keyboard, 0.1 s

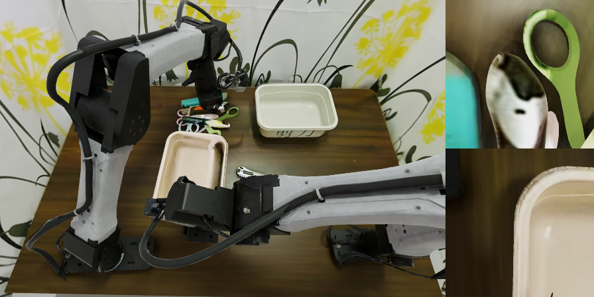R -70 523 88, -50 86 12, 8 -9 99, 36. L -26 556 427, 12 99 3, 23 0 -97, 44. Camera 596, 1 90 44, 100 -1 0

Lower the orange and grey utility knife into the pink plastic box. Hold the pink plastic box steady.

R> s1 x1 L> d1 f2 x1
